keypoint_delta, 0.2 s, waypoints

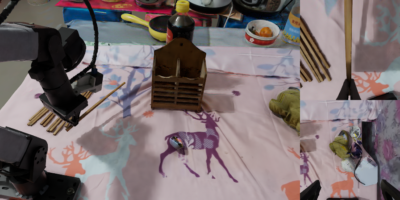R 447 257 439, 8 90 43, 98 0 -18, 93. L -191 497 443, 8 99 7, 77 -2 -63, 5. Camera 554, 0 69 72, 100 0 0

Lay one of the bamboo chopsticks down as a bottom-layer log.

R500500500 L526503465502498487521499490
